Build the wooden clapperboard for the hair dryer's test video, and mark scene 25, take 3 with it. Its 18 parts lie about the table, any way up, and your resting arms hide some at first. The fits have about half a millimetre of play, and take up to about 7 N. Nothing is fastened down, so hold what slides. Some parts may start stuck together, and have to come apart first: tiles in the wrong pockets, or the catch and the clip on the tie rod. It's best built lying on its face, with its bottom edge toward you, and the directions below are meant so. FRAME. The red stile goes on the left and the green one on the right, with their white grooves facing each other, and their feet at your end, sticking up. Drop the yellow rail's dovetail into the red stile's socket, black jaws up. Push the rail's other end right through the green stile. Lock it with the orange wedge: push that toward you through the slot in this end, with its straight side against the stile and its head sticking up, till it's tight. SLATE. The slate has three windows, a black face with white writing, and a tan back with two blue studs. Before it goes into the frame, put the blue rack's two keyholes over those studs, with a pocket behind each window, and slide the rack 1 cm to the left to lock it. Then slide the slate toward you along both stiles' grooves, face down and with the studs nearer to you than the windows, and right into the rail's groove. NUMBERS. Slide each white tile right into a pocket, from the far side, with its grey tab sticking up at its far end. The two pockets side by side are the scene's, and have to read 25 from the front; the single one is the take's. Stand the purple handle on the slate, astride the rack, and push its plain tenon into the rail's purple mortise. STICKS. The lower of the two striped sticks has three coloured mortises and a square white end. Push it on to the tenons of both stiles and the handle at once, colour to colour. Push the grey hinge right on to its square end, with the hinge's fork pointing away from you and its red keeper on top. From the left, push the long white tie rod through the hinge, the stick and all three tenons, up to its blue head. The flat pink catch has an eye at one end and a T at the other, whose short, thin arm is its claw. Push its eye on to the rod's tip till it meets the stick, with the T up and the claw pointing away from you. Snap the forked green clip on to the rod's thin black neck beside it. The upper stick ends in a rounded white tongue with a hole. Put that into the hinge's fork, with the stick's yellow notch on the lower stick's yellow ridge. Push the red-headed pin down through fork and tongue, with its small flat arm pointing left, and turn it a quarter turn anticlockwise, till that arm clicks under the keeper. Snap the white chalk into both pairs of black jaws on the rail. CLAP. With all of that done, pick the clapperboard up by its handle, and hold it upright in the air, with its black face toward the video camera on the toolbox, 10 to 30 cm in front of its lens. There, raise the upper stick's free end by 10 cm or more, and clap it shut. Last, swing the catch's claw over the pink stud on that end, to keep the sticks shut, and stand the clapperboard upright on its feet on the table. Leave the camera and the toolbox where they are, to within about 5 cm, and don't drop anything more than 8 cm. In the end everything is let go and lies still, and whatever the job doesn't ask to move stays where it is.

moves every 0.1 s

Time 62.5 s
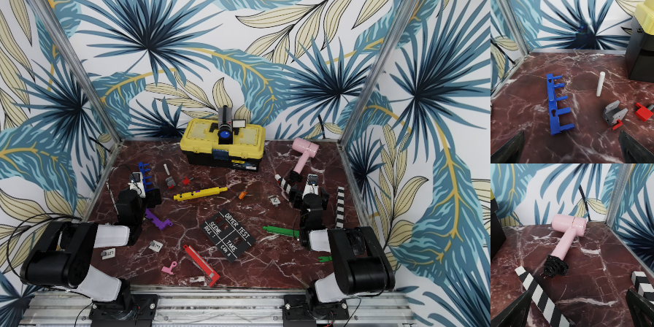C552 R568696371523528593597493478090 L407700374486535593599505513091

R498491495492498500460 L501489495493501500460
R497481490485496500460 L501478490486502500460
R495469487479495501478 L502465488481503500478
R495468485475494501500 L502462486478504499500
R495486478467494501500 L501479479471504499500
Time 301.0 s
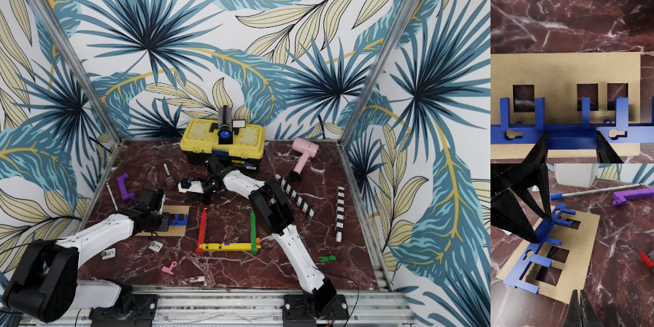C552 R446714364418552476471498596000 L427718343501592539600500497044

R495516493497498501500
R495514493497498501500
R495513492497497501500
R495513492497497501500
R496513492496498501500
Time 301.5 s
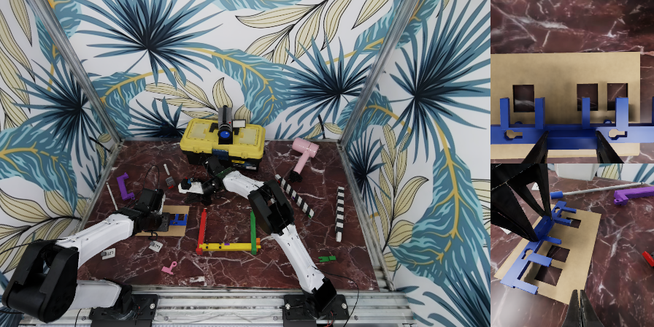C552 R446716363418551475470499595000 L427718343501592539600500497044

R496511493497498501500
R497504495
R498500498
hold
hold
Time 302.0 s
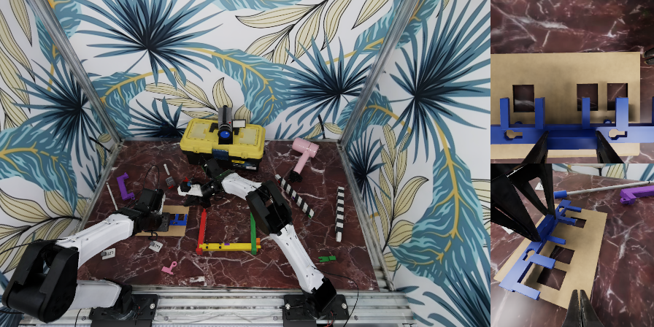C552 R445718362418550473468500595000 L427718343501592539600500497044

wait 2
R500506501
R499511502500499499500
R499513502
R499512503
R499506502
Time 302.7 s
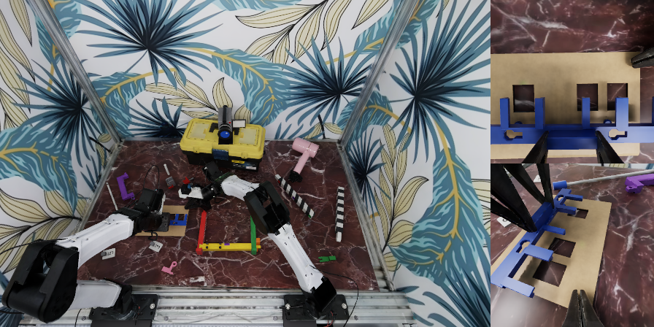C552 R445723361419550471468503595000 L427718343501592539600500497044

R498501504503499501500
R498503504503499501500
R498506504503499501500
R499507504503500501500
R500507504503500500500
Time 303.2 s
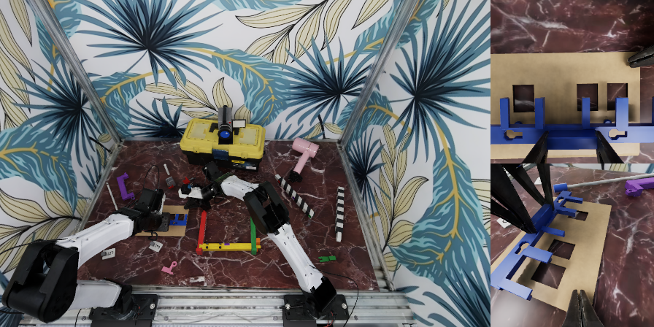C552 R444723362418549471467502595000 L427718343501592539600500497044

R501507503
R502507503
R502507503
R502507503
R502507503
R502507502
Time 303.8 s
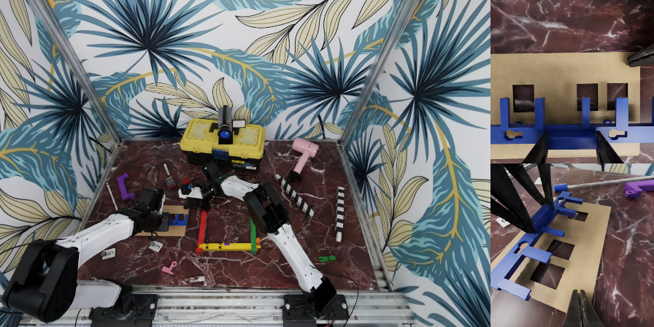C552 R444723362417548471467500594000 L427718343501592539600500497044

R502507502
R502507502
R502507502
R502507502
R501506502
R501506502
R502506502
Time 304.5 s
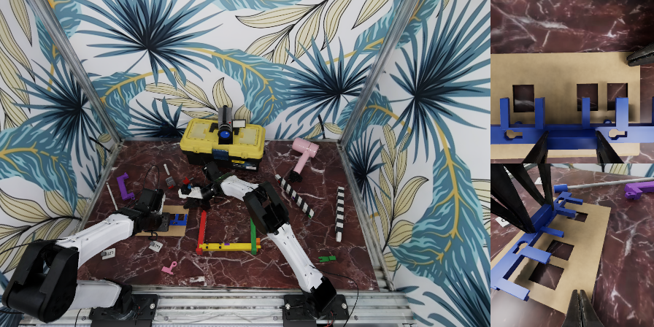C552 R444723362417548471466499594000 L427718343501592539600500497044

R502506501
R502506501
R502506501
R502506501
R502505501
R502505501
R502505500
R502505501
R502505501 L500502500
R502505500 L500505501
R501505500 L500508502500499500490
R502505500 L500507502
R502505501 L500503503
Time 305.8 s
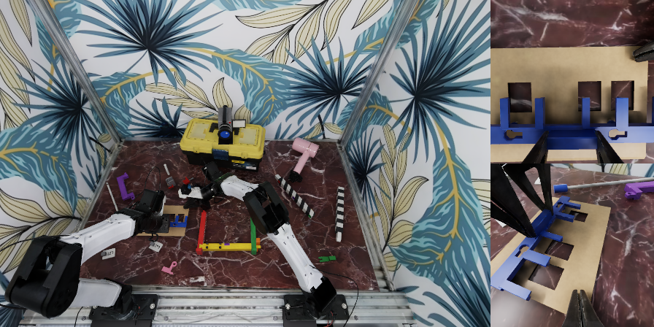C552 R444723362417548471466499594000 L427720343501593537600500497044

R502505501 L500499504
R502505500 L501498504
R502505500 L501498504
R502505500 L501499503
R502505500 L500499503
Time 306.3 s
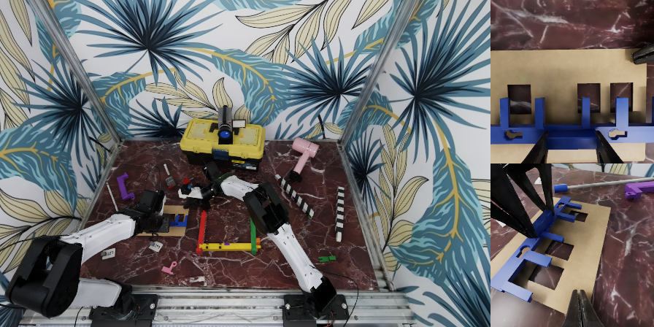C552 R444723362417548471466499594000 L427720343501592539600500497044

R502505500 L500499502
R502505500
R502505500
R502506500
R502505500
R502505500
R502505501
R502505501 L499502500
R502505500 L499504500
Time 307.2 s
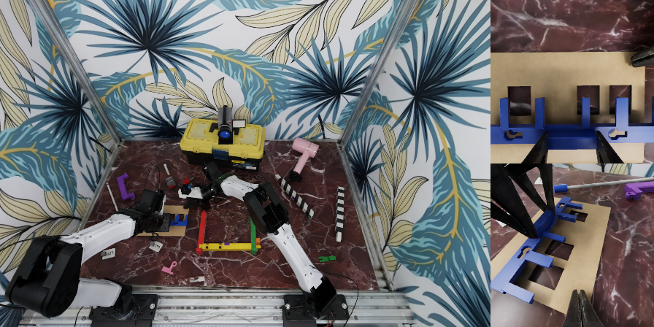C552 R444723362417548471466499594000 L427720344501592539600499498044

R502505500 L499505500
R502505500 L500506500
R502506500 L500506501
R502505500 L500506500
R502505500 L500505500
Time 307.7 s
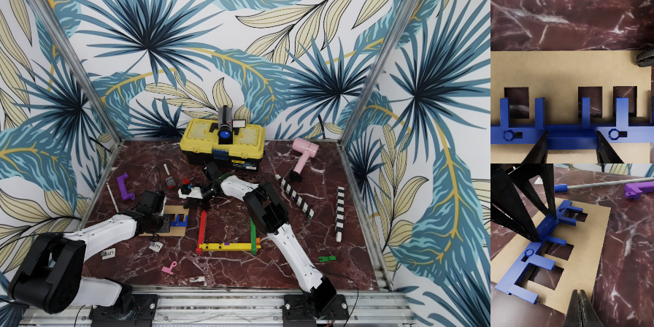C552 R444723362417548471466499594000 L427722344501592539600500498044

R502505500 L500502500
R502505500
R502505501
R502505501
R501505500
R501505500
R501505500
R502505501
R502505501
R502505501
R501505500
R501504500
R501505501 L501501499
R502505501 L500502499
R501505501
R501505500
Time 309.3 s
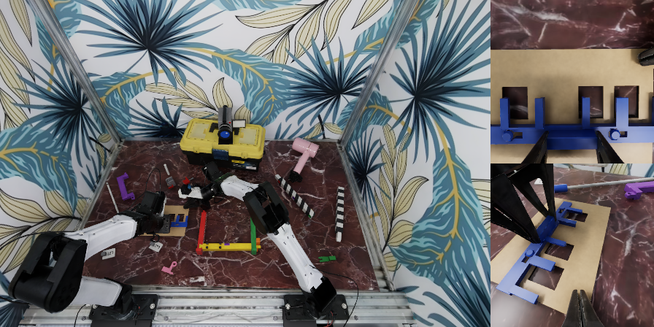C552 R444723362417548471466499594000 L427722344501592539600500498044

R501505501
R501505501
R502505501
R501505501
R501505501
R501505501
R501505501
R501505501
R501505501
R501505501
R501504501
R501505501 L500500500500499500514
R501505501
R501504501
R501505501 L499501498499499501491
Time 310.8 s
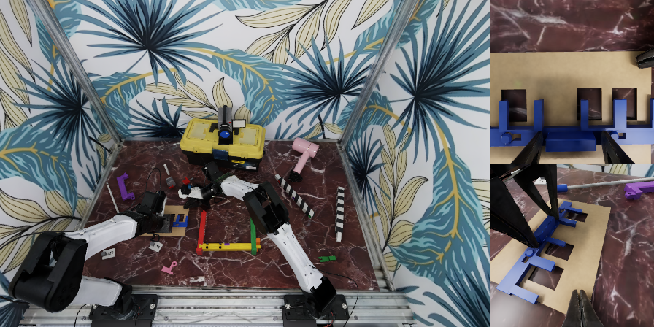C552 R444723362417548471466499594000 L427722344501592540600499498054

R501504501 L499500498499499501491
R501504501 L500500498499500500494
R501505501 L500500498
R501505501 L500500498
R501505501 L500500498
R501505501 L500500498
R502505501 L500500498
R502505501 L498500498
R501505501 L495500498
R501505500 L493500498
R501505500 L491500498
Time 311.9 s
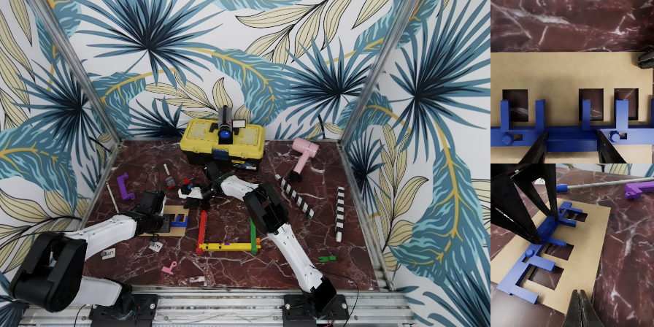C552 R444723362417548471466499594000 L427722344502592540600498498047

R501505501 L490500498
R502505501 L488500498
R502505501 L490500497
R501505501 L492500497
R501505500 L495500497
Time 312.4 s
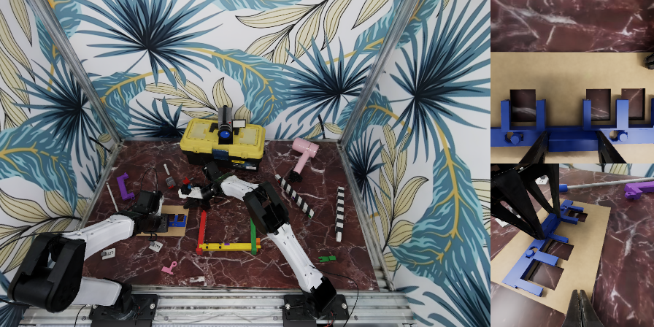C552 R444723362417548471466499594000 L425722345503592540600498499047

R501505500 L495500498
R501505501 L495500498
R501505501 L496500498
R502505501 L497500498
R501505501 L498500499
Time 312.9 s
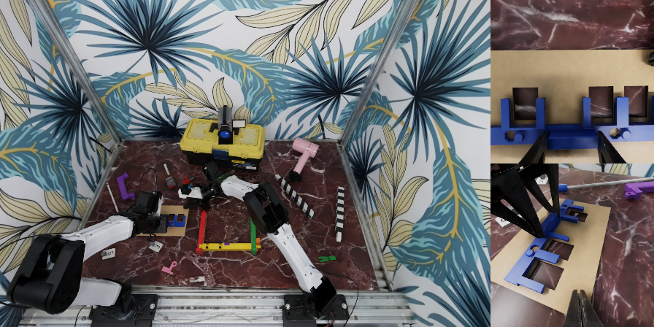C552 R444723362417548471466499594000 L424722344502592539600499498047

R501505501 L498500500
R501505500
R501505501
R501505501
R501505501
R501505501 L500500500
R501505501 L502500500
R501505501
R501504501
R501504501 L501500500500499501486
R501505501 L501500500500499501486
R501504501 L501500500500499501489
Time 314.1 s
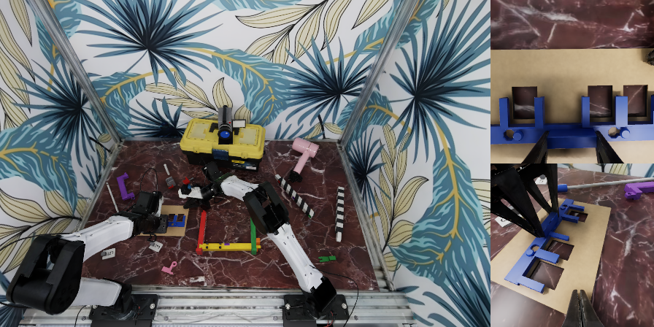C552 R444723362417548471466499594000 L424722344502592540600499498043

R501504501 L500500500500499501490
R501505501 L499500501500498501490
R501505501
R502505501
R502505501
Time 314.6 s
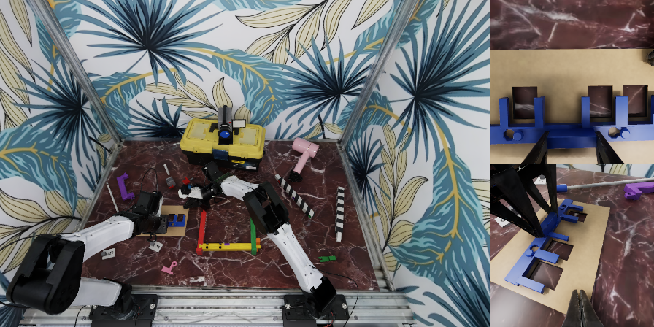C552 R443723362417548471466499594000 L424722344501592540600499499043

R501505500
R501504500
R501504500
R502505500
R502505500
R502505500
